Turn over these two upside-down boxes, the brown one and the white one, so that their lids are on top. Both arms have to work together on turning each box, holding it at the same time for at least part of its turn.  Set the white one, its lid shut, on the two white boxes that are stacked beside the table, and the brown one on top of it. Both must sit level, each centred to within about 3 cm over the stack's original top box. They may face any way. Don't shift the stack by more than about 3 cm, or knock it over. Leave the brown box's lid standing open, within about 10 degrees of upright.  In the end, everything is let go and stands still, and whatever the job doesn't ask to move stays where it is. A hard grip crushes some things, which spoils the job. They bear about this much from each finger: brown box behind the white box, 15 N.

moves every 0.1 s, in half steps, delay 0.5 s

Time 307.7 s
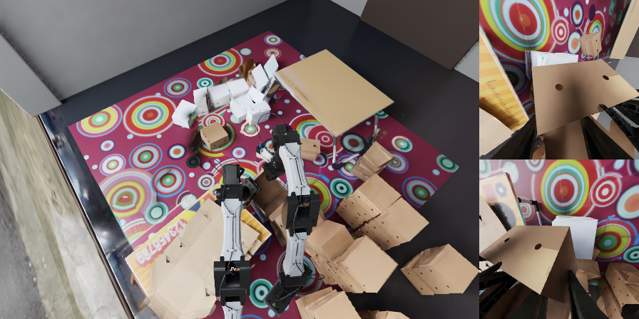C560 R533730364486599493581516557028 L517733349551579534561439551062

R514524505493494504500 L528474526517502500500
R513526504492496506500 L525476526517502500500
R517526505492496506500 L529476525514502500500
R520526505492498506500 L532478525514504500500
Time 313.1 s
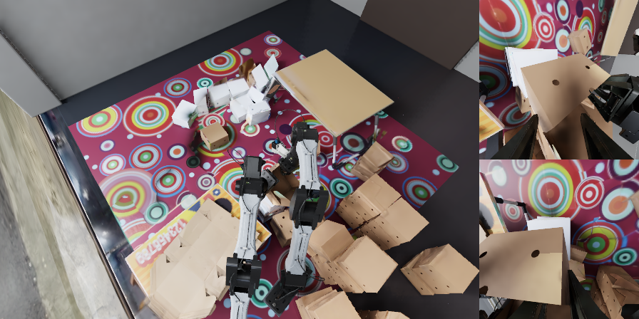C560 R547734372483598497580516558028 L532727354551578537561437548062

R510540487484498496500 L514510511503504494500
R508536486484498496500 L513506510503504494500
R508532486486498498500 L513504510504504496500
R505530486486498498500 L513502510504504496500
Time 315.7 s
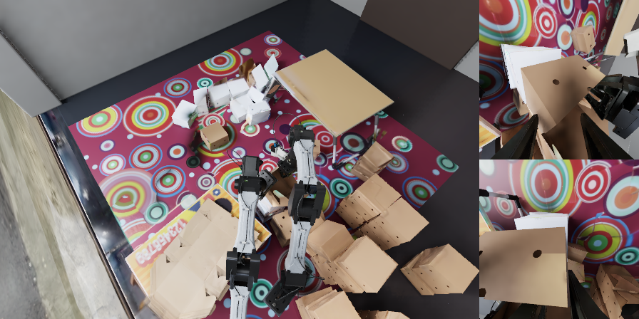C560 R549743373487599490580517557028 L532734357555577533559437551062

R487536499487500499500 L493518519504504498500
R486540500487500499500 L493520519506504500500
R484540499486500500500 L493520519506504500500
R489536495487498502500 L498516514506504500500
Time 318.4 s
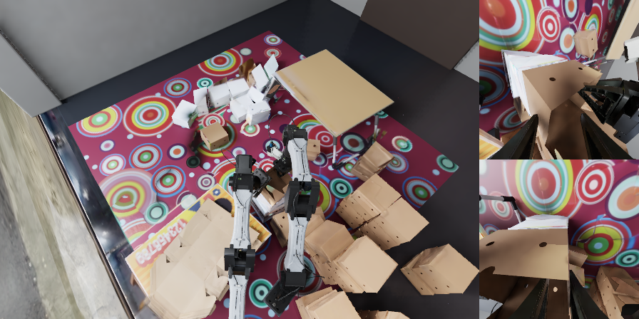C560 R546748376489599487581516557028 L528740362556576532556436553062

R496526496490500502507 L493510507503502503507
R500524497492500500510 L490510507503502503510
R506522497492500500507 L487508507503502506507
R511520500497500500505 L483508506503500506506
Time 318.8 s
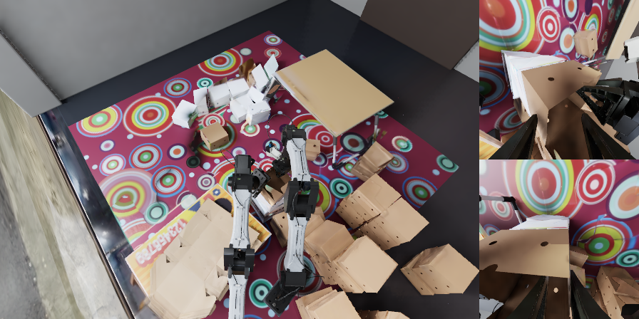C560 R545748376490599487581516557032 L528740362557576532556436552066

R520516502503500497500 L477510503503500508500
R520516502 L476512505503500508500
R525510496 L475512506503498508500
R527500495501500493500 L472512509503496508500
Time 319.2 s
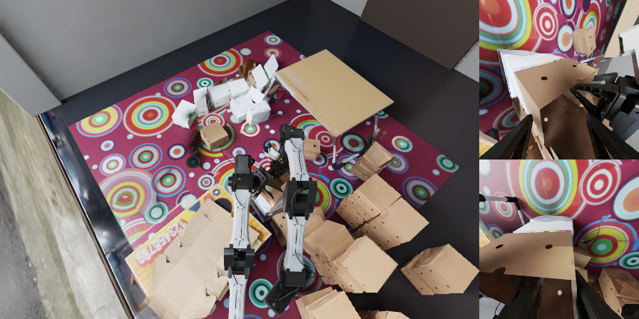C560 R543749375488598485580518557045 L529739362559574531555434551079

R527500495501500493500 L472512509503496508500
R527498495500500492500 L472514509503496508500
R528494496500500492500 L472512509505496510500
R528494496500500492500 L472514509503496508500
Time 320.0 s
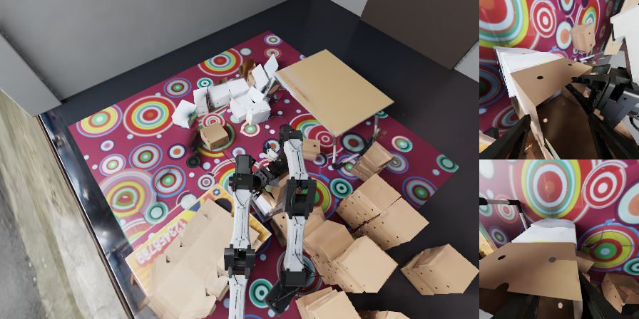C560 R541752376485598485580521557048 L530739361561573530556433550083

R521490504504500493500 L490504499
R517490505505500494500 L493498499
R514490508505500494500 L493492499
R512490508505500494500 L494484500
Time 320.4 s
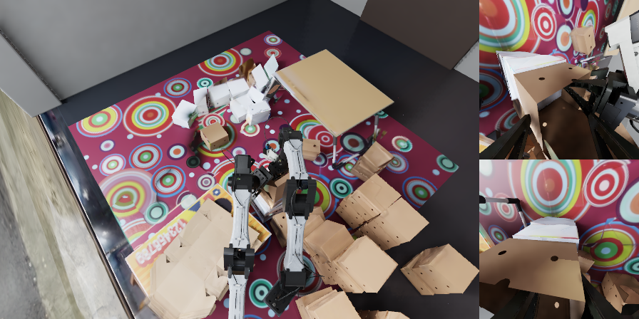C560 R541752375486598484580521557048 L529740362559574532557434548083

R509494508 L494474500
R504496507 L496472502
R503496506 L496480502
R500496506 L497496500
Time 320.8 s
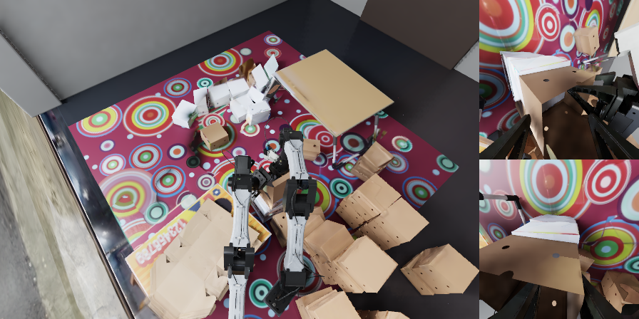C560 R542752375487598483580521557048 L528743362558576530558436550083

R499496504 L499510499
R499496504 L500512500
R499496504 L500506500
R499496504
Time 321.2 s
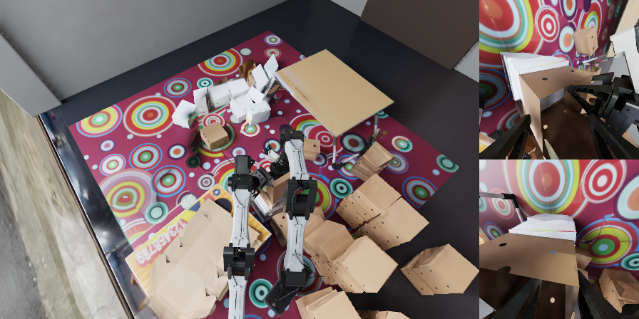C560 R544752375489598483580519557048 L528740362558575532558435549083

R499498504
hold
hold
hold
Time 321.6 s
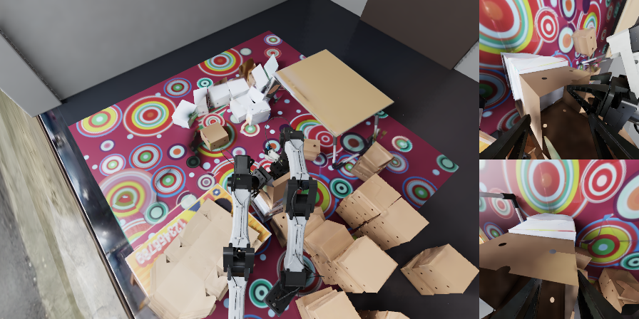C560 R544752375489598484580519557048 L527740362558575532558435549083

R496490504504500501500 L497494506503500500500
R493480510507500501500 L495486509507500498500
R491470516511500503500 L492484512510500498500
R489462517514500502500 L490486513508500497500
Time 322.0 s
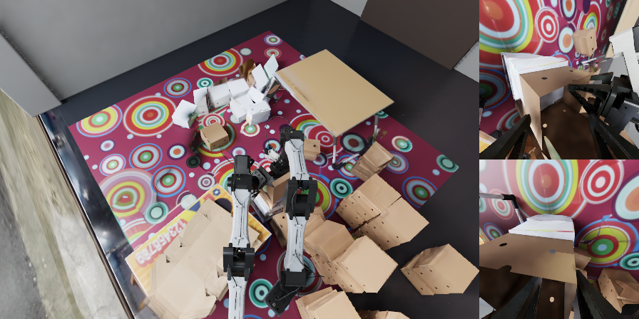C560 R544751375489598484580518557048 L527740362558575532558435549083

R488460513511502503500 L489478506510502498500
R486460515507502504500 L492462506516502498500
R478462523513500507500 L489452509520504499500
R473472532519500507500 L486444506520504499500
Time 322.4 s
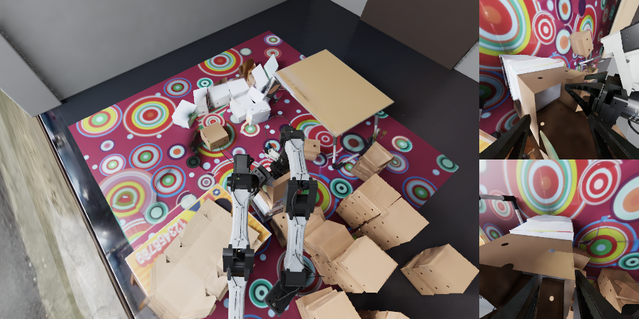C560 R544750376489598486580517558048 L527737363558574535557433547083

R470486540516500509500 L478442509521504504500
R466478550517500511500 L472448506519504507500
R475478567524498512500 L465450500517504511500
R484510573522496515500 L460446498519504515500
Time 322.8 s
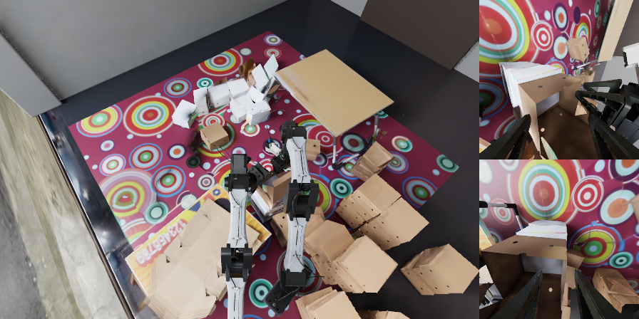C560 R544741380489599496580511559048 L524737366557572540556431545084

R503536566516494515500 L454450487516502518500
R519540565516494515500 L456442483518502519500
R525534549513494512500 L463440481519502518500
R528528537510494510500 L471452484515504517500
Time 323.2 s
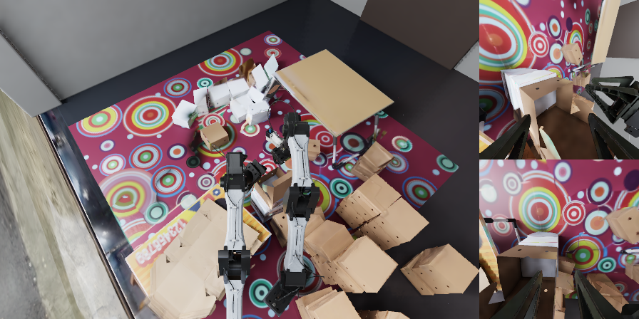C560 R543730388487598514580502560048 L520730367556569546557428539084

R519530526506492508500 L480474484507504513500
R513530521504492507500 L484490485503504511500
R508530518503492508500 L485490486502502510500
R506534508499494507500 L487488485500502508500
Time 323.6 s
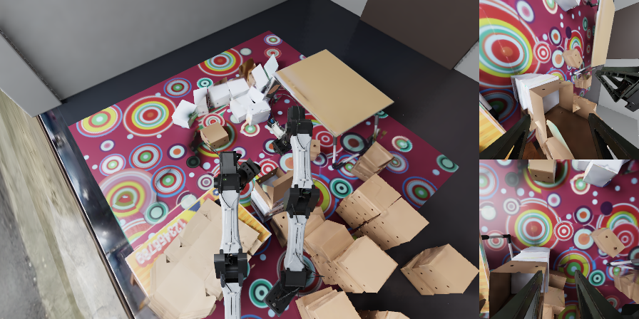C560 R544726400482593531580495560048 L513724366551570550562430536084

R506530505499494507500 L490484485502502507500
R504524501497494506500 L490478490504504507500
R503510503500494506500 L491474492506504508500
R503506506503494506500 L491470495507502507500
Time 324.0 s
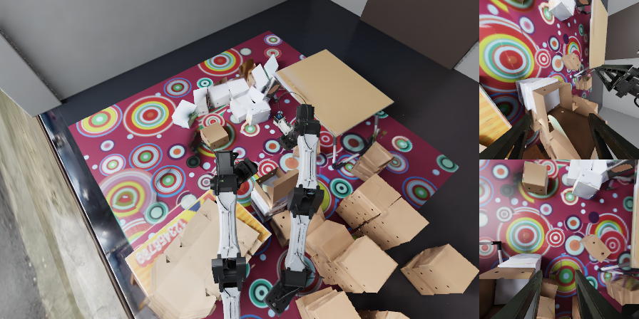C560 R549724405480589541579490560048 L509720365548570553565432532084

R502506507503494506500 L493482496507502507500
R499510504500496506500 L494488495504502504500
R496512502499496504500 L497488494504502504500
R493512502499496504500 L498488496
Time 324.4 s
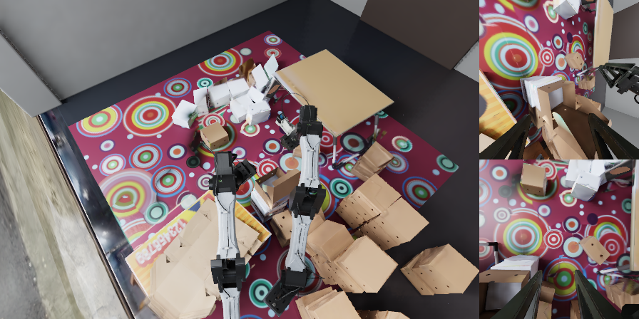C560 R551726407479588542579490561048 L508720363546573551567434534084

R493514502499496504500 L500488494
R493514502499496504500 L500490494
R496516499 L500490497
R496516496494498503500 L500494497
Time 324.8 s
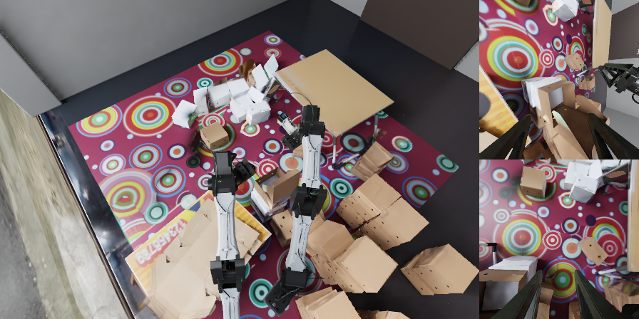C560 R553725407478587544579489561048 L507718363545573552568434533084

R498514496 L500500500
R500512497
R501512499
R501510499
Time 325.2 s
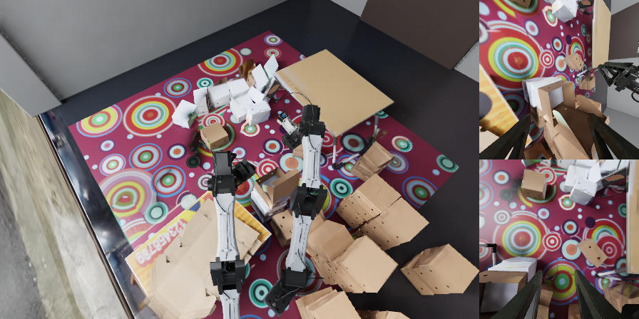C560 R552725408477586545578489562048 L507717362545572553568434532084

R500510500
R500510500
R500508503
R500508503
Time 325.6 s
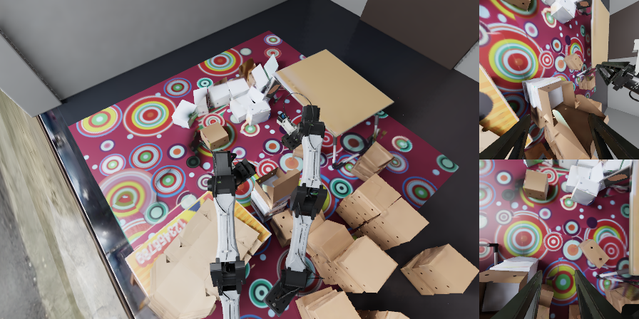C560 R552725408476586544578490562048 L507717362544572553569435531084

R500508503
R500508503
R500506503
hold
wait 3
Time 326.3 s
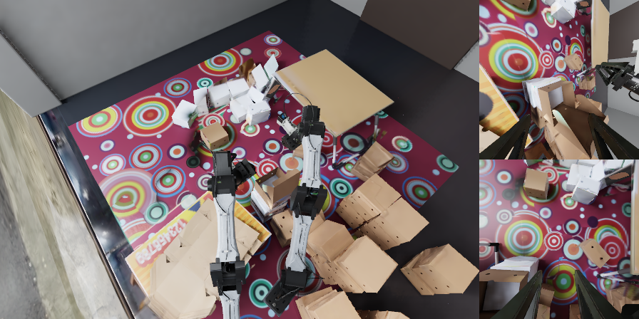C560 R552726407475587543578491562048 L507717362544572553569435531084

hold
hold
L518500504496500493494
L534498508491500486494
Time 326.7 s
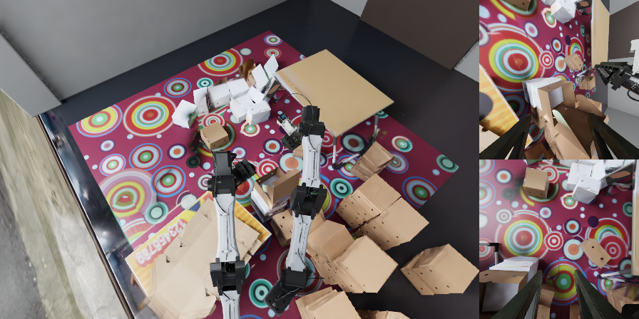C560 R552726408475587543578491562048 L507717362544572553569435531084

L548502513495500479488
L560520515495500473488
L571528512489500471488
L573520495481502468488
L573490495489502468488
L571492504495502468488
L569510500488502469488
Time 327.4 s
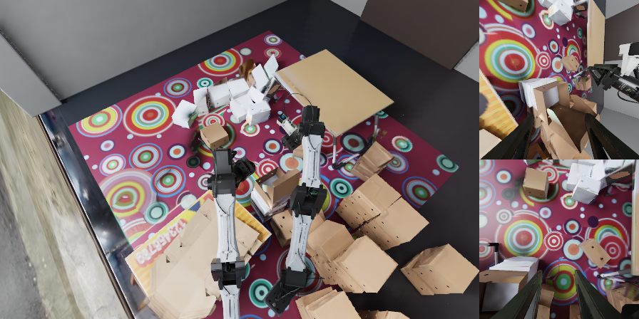C560 R552726408475587543578491562048 L508713364546569555566431531071

L572502488484502468488
L566486488482502469488
L560492483477502470488
L552492486479502469488
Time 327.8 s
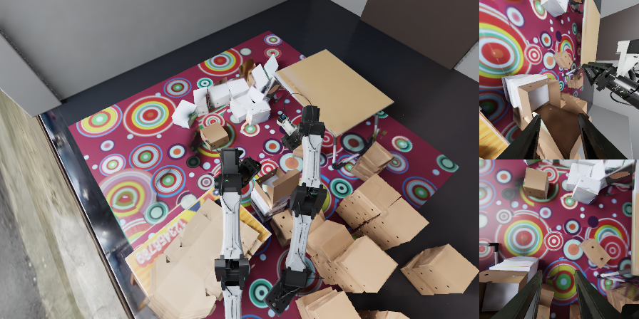C560 R552726408475587543578491562048 L517715367554564554557424533053

L546514489479502469488
L542528488478502477488
L540526478476504485488
L538502481486504489490
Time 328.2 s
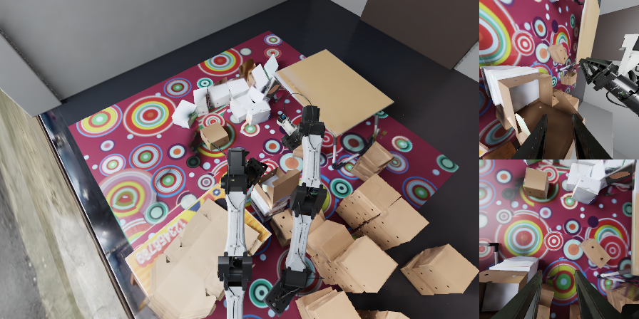C560 R552726408475587543578491562048 L525715366562560551546420538034

L536498485491504492492
L534504488494504492494
L532506486494504495495
L526502484494504495500
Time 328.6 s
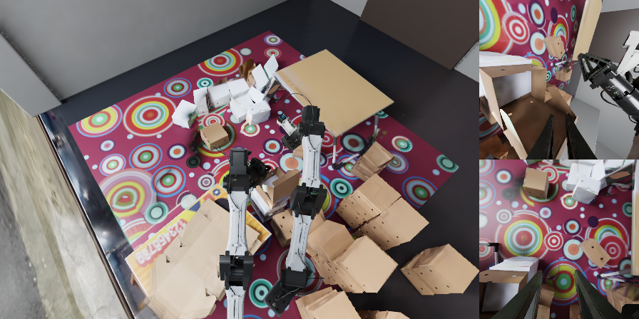C560 R552726408475587543578491562048 L529716366568557547537419546016

L522488485498504496500
L518484487
L517480488501504496504
L515482490
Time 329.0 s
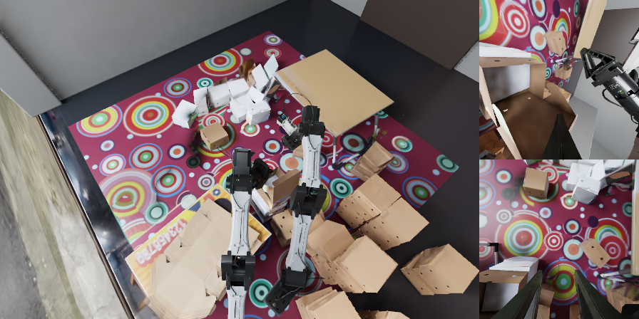C560 R552726408475587543578491562048 L533717364569557544535420549000

L515482490
L515484490
L511488491
L507496496
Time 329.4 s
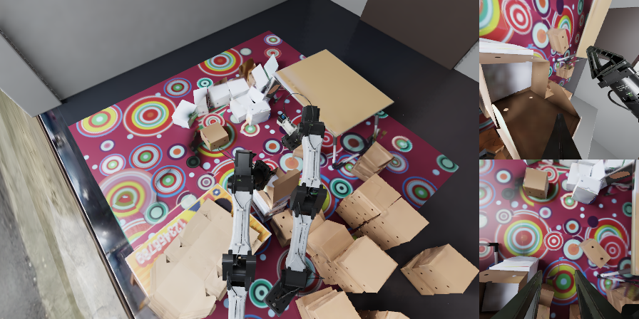C560 R552726408476587543578491562048 L534719364569558543535421550000

hold
L499506501
L499506501
L499506501
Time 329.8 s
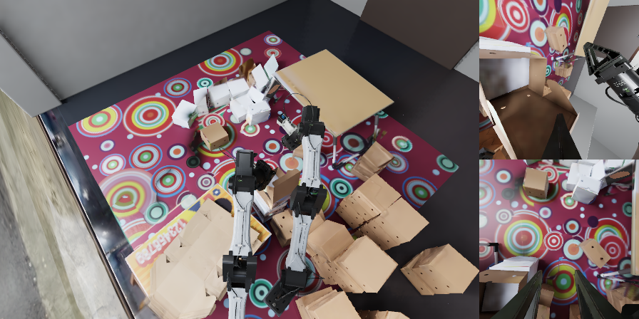C560 R552726408476587543578491562048 L535717363570557543535420549000

L499506501
L497506500
L499506501
L499504501
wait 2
L501500496
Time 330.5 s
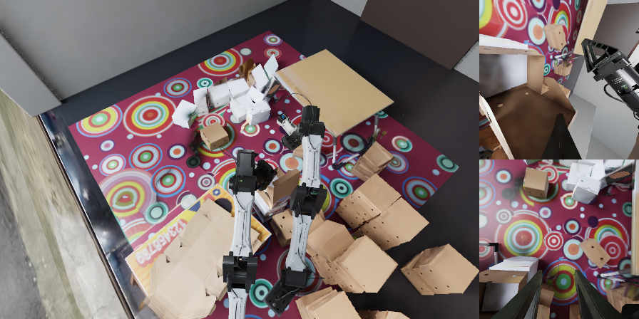C560 R552726408476587543578491562048 L536716362571556542534420549000

L507500490
L508500483
L511490480
L512482481
L512482484
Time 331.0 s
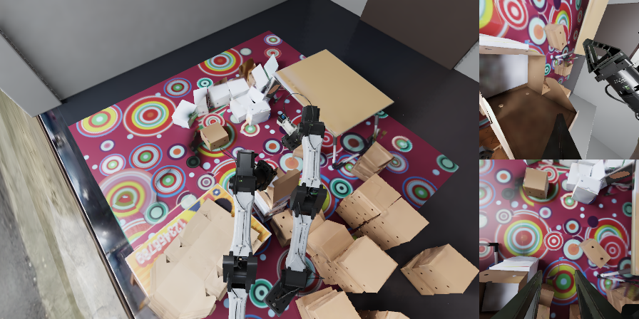C560 R552726408476587543578491562048 L536716362571556542534420549000

L511488486
L508492486
L507494487
L507492487
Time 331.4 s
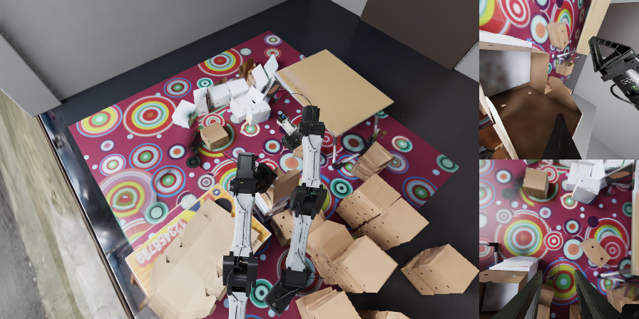C560 R552726408476587543578491562048 L537718360571557541534420550000

L505492489
L505492489
L504492493
L503492494
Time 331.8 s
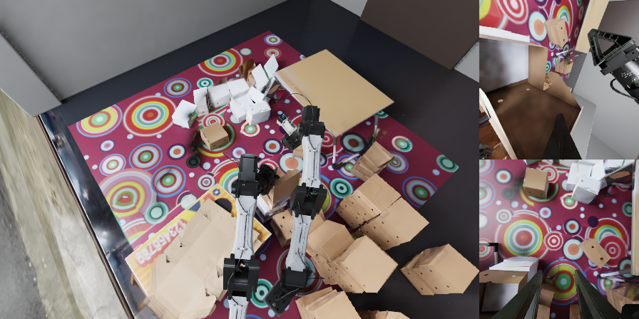C560 R552726408476587543578491562048 L538717358572556541534420549000

L501494496
L500494497
L500494497
L499492499
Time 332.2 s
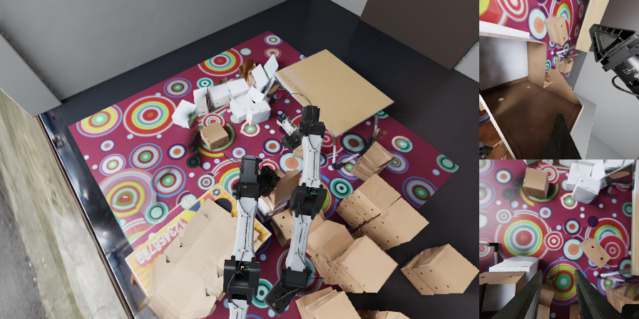C560 R552726408476587543578491562048 L539717356572556541534420549000

L500494500
L500496500
hold
hold
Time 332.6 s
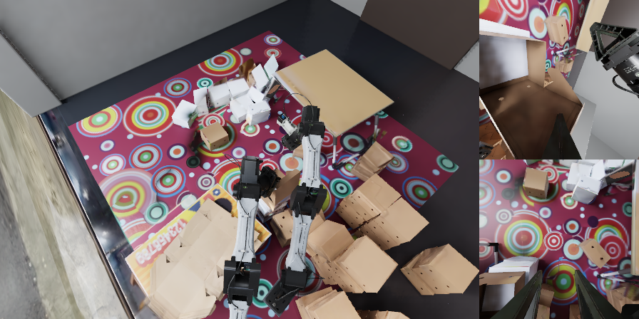C560 R552726408476587543578491562048 L540717356572556541534420550000

hold
hold
R480506481490500496540
R459514464480500492540
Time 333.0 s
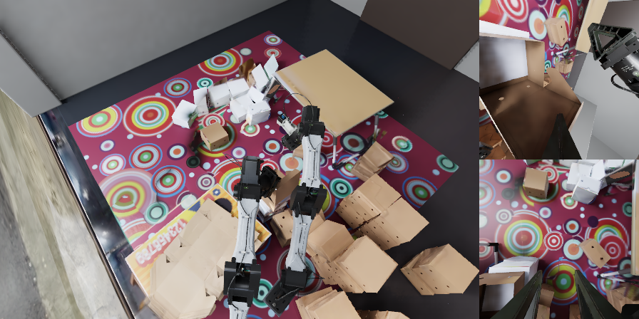C560 R552726408476587543578491562048 L540716356571556542534420549000

R445518451473500491521
R431516448473500488500
R436514445474502489500
R449516438473504488500
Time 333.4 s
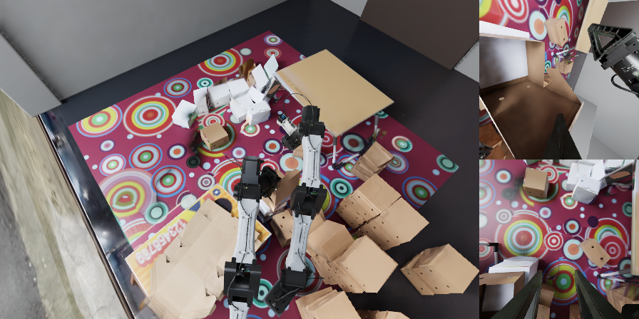C560 R552727407476587542578491562058 L540716356571557542535420549000

R465514423470506488500
R475494427477506489500
R481476444488506492500
R487474452491504492500
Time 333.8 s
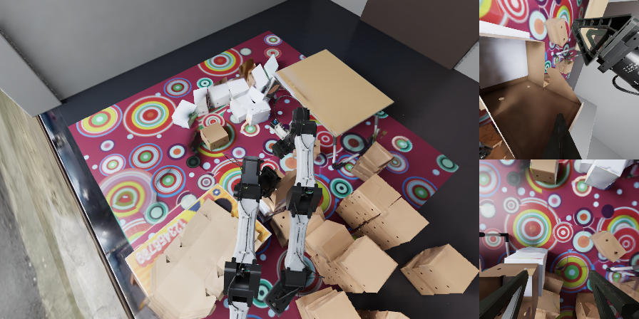C560 R544731399479594528576498565089 L540716356571557542535420549000

R489480454490504493500
R490488455489502495500
R489488459490502496500
R489482468494500497500
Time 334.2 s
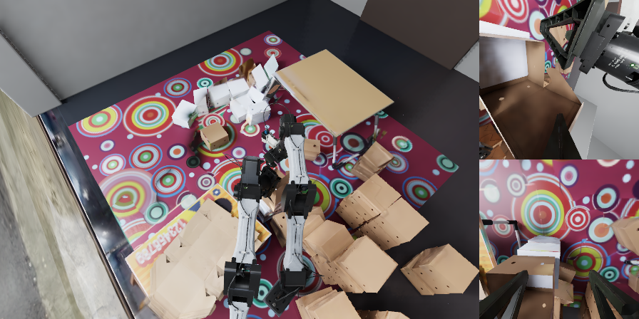C560 R539739389484598509577506564089 L540716356571557542535420549000

R491478472497500497500
R492478473496500499500
R495480473494500497500
R495484476494500497500
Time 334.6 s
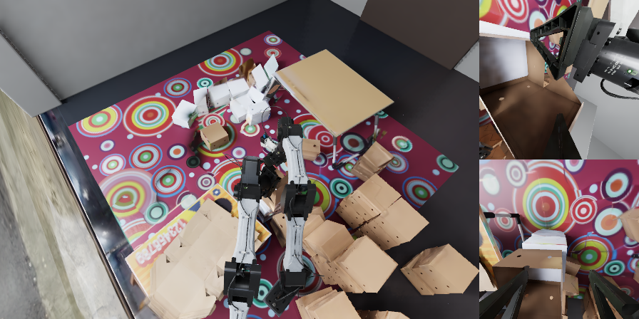C560 R539740384487599502578509562089 L540716356571557542535420549000

R497486483496500499500
R495486487
R494486495
R494486497
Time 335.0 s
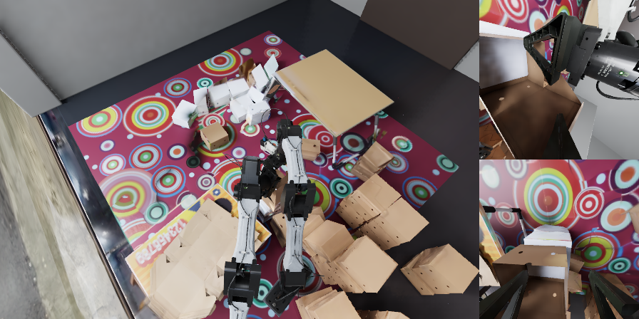C560 R539742380488599496578512562089 L540716356571557542535420549000

R494486497
R494486497
R494486497
R496486499
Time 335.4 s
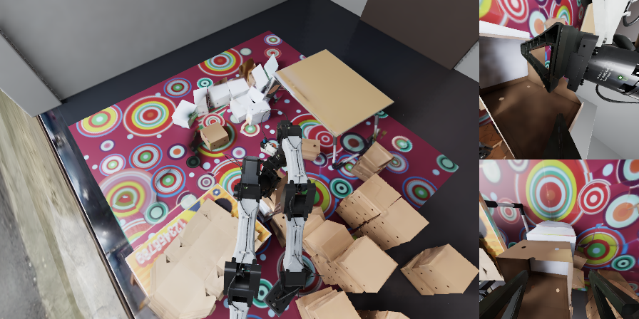C560 R539741378488599492578514561089 L540716356571557542535420549000

R496486499
R496488499
R496488502
R497488500
R500488500
R500492500
hold
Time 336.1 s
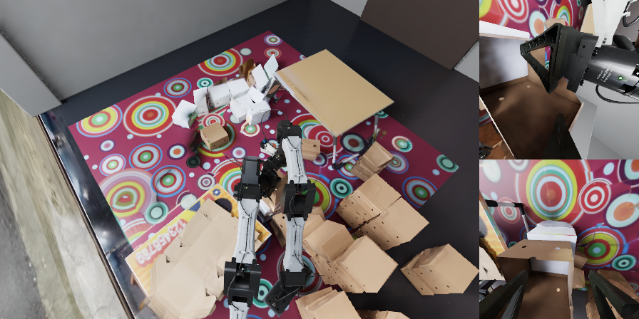C560 R539741377488599492578514561089 L540716356571557542535420549000

hold
R500506497
R500506497
R500506497
